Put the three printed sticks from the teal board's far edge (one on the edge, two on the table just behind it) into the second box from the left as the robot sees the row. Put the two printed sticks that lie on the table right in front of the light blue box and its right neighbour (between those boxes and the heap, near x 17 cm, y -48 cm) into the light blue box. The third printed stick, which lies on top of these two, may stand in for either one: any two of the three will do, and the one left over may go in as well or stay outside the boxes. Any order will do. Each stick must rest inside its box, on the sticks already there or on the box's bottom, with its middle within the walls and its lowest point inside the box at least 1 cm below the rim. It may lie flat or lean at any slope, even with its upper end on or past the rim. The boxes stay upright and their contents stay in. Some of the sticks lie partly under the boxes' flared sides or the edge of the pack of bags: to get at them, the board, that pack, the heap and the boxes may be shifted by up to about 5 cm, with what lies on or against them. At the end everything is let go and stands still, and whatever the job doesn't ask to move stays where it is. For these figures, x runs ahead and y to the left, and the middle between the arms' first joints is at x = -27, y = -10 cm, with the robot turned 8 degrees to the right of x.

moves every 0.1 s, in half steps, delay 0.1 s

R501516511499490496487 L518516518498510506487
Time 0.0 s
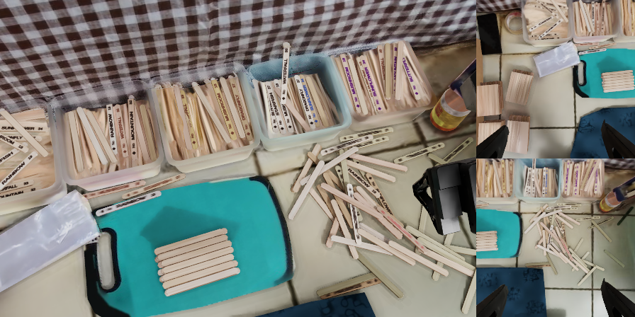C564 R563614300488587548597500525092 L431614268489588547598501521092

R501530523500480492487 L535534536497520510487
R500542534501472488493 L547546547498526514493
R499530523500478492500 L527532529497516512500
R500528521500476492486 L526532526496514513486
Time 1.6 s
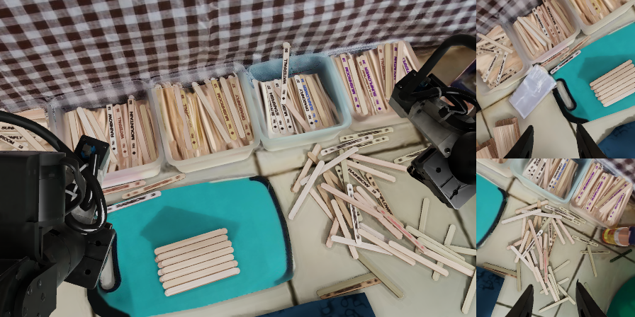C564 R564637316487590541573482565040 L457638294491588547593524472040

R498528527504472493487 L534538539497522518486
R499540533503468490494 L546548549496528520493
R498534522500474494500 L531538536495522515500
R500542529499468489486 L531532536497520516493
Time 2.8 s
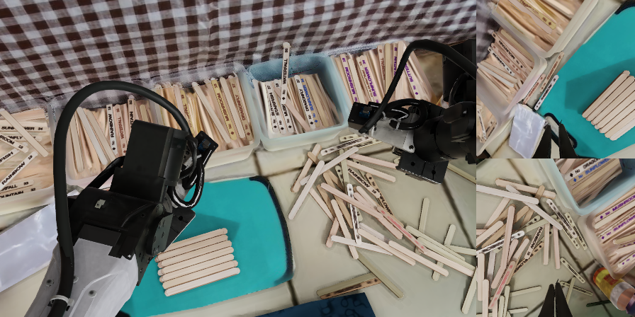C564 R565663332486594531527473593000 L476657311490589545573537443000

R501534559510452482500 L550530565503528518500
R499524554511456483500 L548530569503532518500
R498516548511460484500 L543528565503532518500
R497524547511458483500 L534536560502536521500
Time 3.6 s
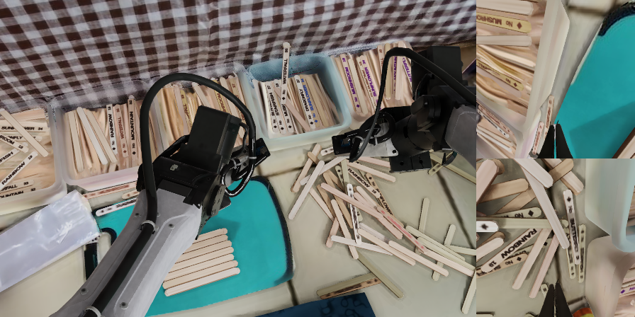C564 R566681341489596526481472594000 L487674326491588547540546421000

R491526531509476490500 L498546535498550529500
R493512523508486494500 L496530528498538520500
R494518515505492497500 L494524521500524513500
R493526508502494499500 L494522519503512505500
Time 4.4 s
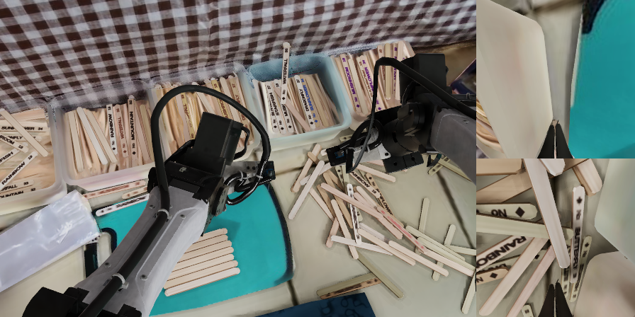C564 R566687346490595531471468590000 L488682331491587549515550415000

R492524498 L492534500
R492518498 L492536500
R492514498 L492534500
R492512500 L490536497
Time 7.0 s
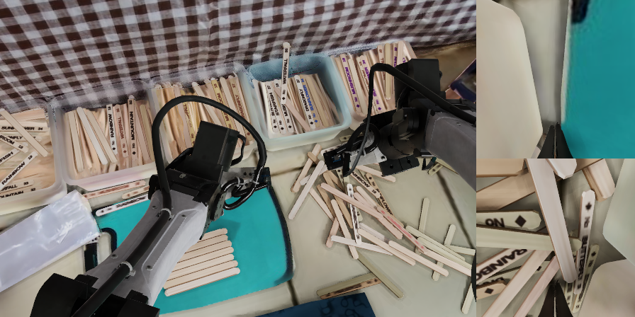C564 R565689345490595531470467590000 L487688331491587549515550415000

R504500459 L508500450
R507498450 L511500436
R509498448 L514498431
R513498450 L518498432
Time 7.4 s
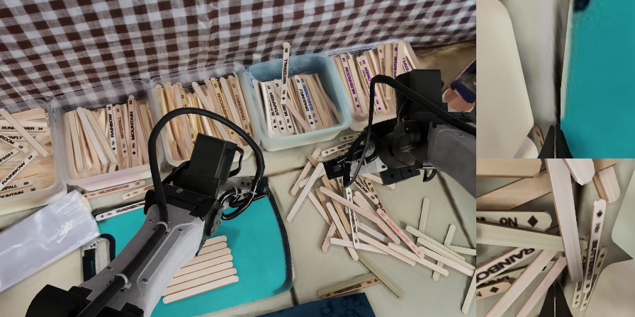C564 R565689340489594532470467589000 L486688325490586550515551415000

R512498460 L519498443
R514498467 L518498453
R513498477 L517498465
R513498483 L516498474
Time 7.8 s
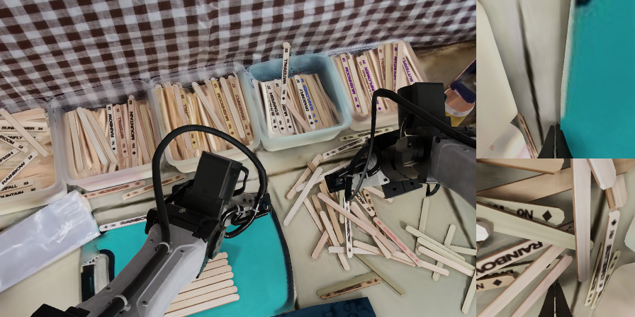C564 R565689336489594531469467589000 L486688320488586550515551415000

R514490489 L519490478497500495500
R515482492501504498500 L520480481500502494500
R514470494504504499500 L519466485504502493500
R514458496506504500500 L520454489506502493500
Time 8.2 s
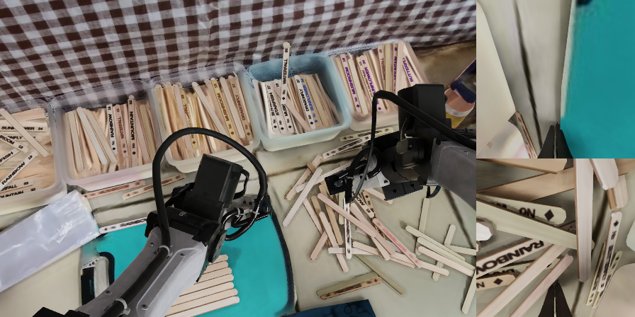C564 R564689335489594531469467589000 L486688318488586550515551415000

R511448512514504502500 L503446497510502495500
R508438529522504504500 L488438507512502495500
R501434544527504506500 L462436516516502496500
R498432556531502509500 L440434528517502499500
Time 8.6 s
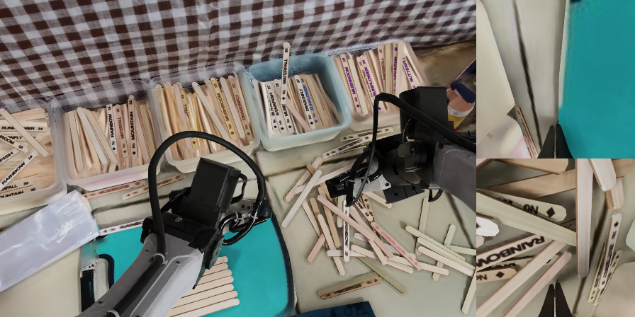C564 R564687336488593534469464588000 L484686317489586550515551416000

R495438551528502510500 L434434533519502499500
R492438554528504510500 L436432533519504499500
R491438558530504511500 L438434534519506499500
R491440560528504512500 L435436535518506501500
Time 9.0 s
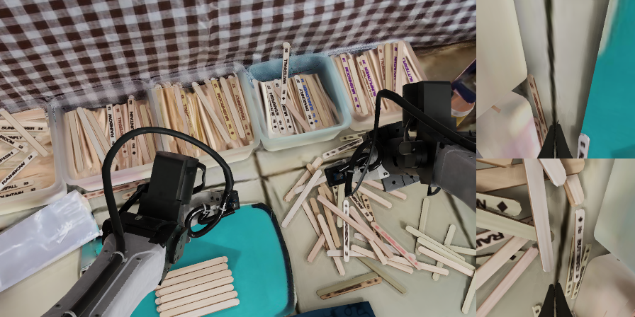C564 R562683342485588545470453583000 L470683321487583554516555418000

R488444561526504512500 L435438537518506501500
R487448565526504512500 L441442539518508501500
R489454557520506510500 L464444531516508501500
R495468559516506509500 L478456533516508501500
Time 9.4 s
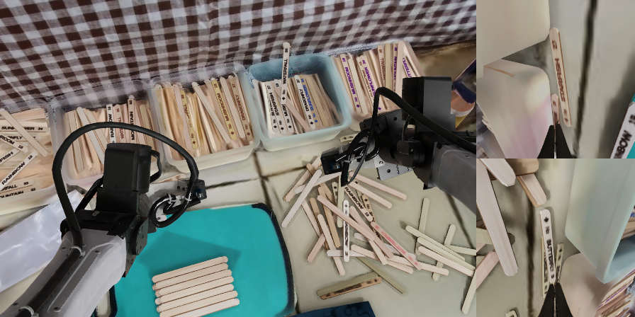C564 R560681348482583552472445578000 L458681325485581557516559421000

R500472565517506507500 L485464537519508499500
R503470559517504507500 L490470533515506498500
R505472554515504506500 L489488524509504498500
R506472552515504505500 L493498523508502500500
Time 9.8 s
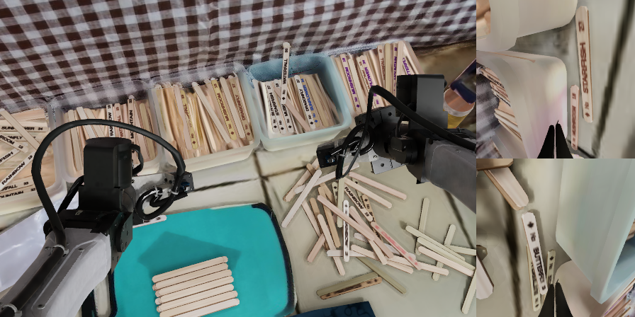C564 R559684352480582554473443577000 L456680328487577562514563424000

R508470550515504505500 L495496524508502500500
R508470544513504504500 L497490518506502500500
R508464542513504504500 L497486516
R510464538513506504500 L500486513507502498500
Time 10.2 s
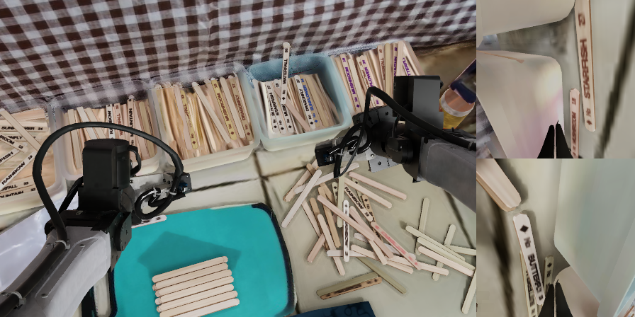C564 R559686353480581555473442576000 L455682329487577562513564424000

R511466534512506503500 L503488511507502498500
R510472528512506503500 L504492507506500500500
R512478524510506503500 L505496504
R513484519509504505500 L504498499
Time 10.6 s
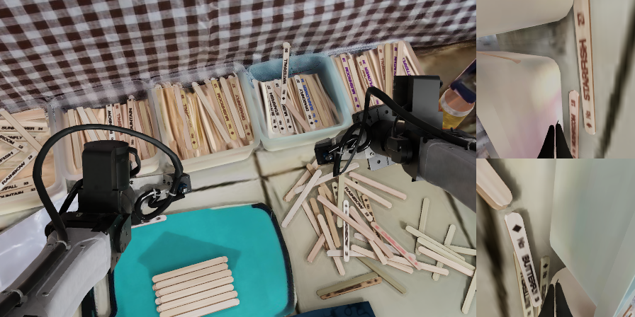C564 R559685355480580557473440575000 L455683330487576563513565425000

R512488514507504504500 L504496499
R514488510505506504500 L505492504
R514488510503506503500 L506486508
R514488510503506503500 L506486508
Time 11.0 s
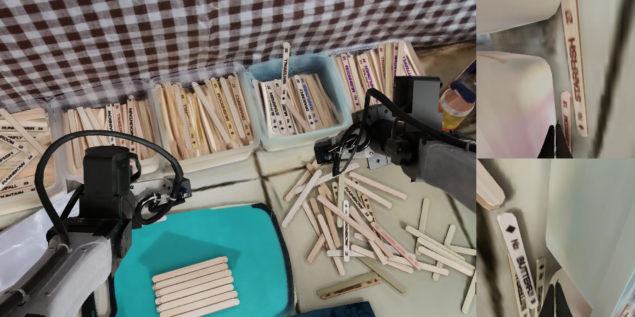C564 R559686355479579558473438574000 L455685329487577563513564425000

R514486510503506503500 L506484508
R514486510503506503500 L506484508
R512486510503504503500 L506486508
R507486511 L504486507
R507488511 L502486507
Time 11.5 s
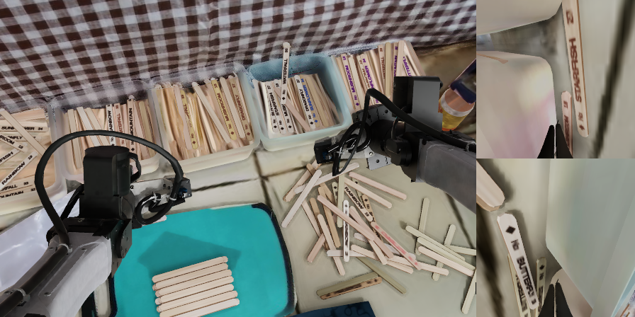C564 R559686355479579558474438574000 L455685329487576563513565425000

R507488511 L502486507
R505488510 L502488507
R501488511 L500488506
R499488510 L500488506
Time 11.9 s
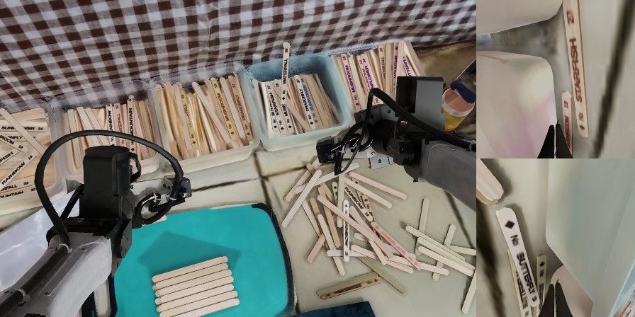C564 R559685355479579558475438575000 L455685329487576563513565425000

R500488508 L500488506
R500492506 L500488506
R501494504 L500488506
R501494504 L500488506
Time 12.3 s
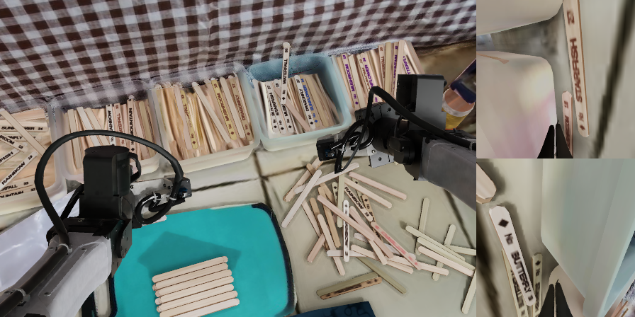C564 R559685356479578559475438574000 L455685329487576563513565425000

R499496502 L500490506
L500490506
L501490504
L501492502
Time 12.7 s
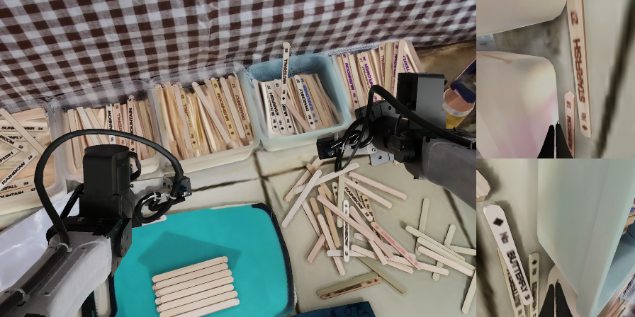C564 R559684357479578559475437574000 L455684329487576564513565425000

L501494502
L500496500
L500498500
hold
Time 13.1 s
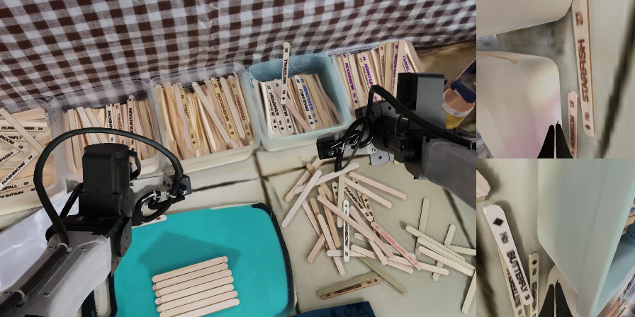C564 R559684357479578559475437574000 L455683330487575564513566426000

hold
hold
R501506498 L501508498
R502512499 L500514500
R502518499 L501520498
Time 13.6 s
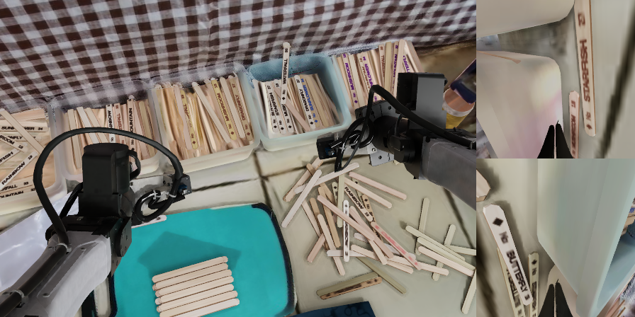C564 R559684357479577560475436573000 L455683330487575565513566426000

R504526495 L499526498
R505534491 L497534497
R507542490494500498500 L497540497
R506540487494500498500 L497540495
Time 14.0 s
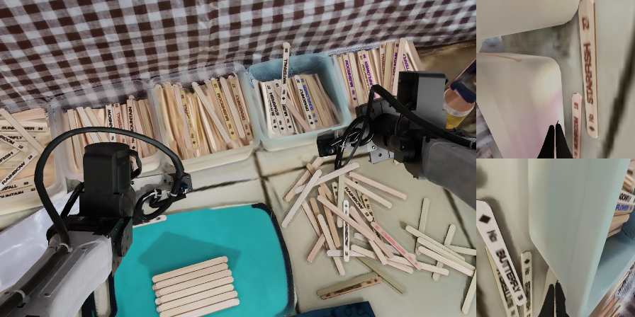C564 R560684358479576562475435572000 L455683330487574566513567427000

R506542485494500498500 L495546494
R508544486494500498500 L495550494
R507544483492500500500 L495548494494500500500
R505540483492500500500 L496544493494500500500
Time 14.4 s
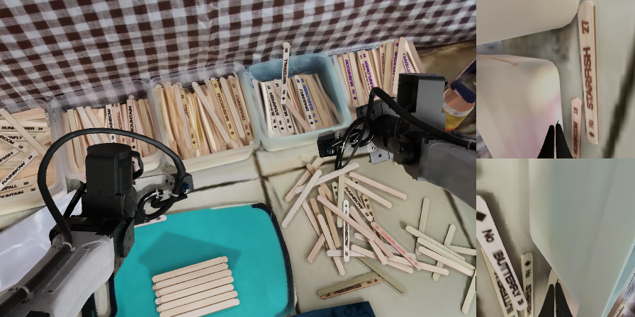C564 R561686359479576562476434572000 L456684331488574566513567427000

R503534482492498500500 L496540493494500500500
R501534482492498500500 L496540493494500500500
R501532482492498500500 L496540493494500500500
R501532482492498498500 L496538493494500500500
R501530482492498498500 L497532491494500500500
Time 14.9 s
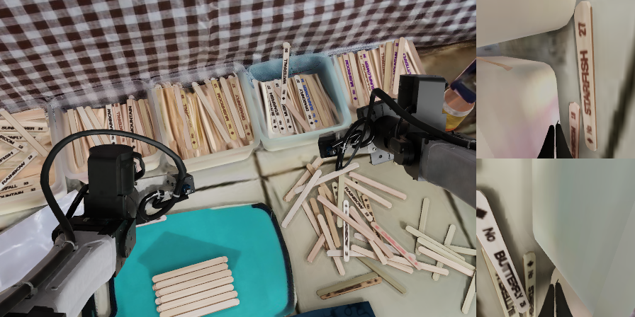C564 R561687358479576562476435572000 L456686331488574566513567427000

R500524485494498498500 L495522490
R501514490 L495516490
R500506494 L495514490
R502506494 L495512490
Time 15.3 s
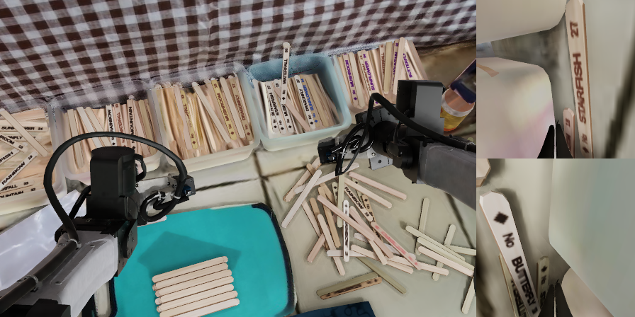C564 R561689357479577560475436573000 L456688331488574566513567427000

R500506494 L497510491
R502506494 L498510493
R502506494 L500506494
R500506494 L499504496
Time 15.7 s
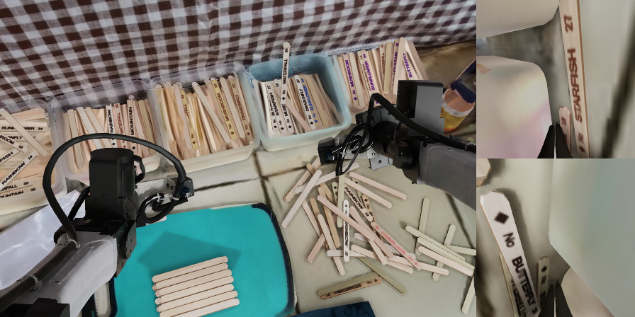C564 R561689357479577560475436573000 L455688331488575565513567427000

R501506496 L499504496
R501506496 L499504496
R501506496 L499504496
R501506496 L499504496
R501506496 L499504496
R501506496 L499504496
R501506496 L499504496
R501504496 L499504496
R501504496 L499504496
R501504498 L499504496
L501504496
R501504498 L501504498
L499504498
L501504498
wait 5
R501506496 L501504496
R502508494 L502506492
R503508488 L507508483
R506508485 L512508474
R509508478 L518508466
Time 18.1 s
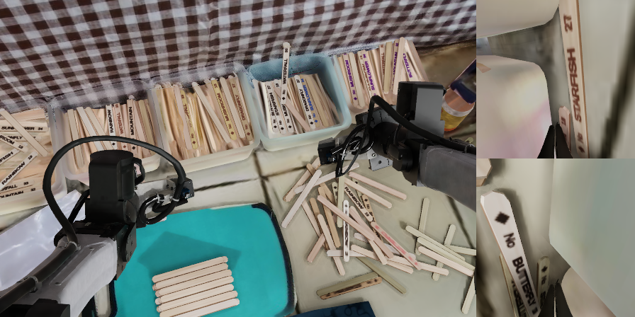C564 R561689357479576562475435571000 L455688330488574566513568427000

R513508470 L522508461
R515508469 L525506457
R516506467 L530504457
R515506471 L530504461
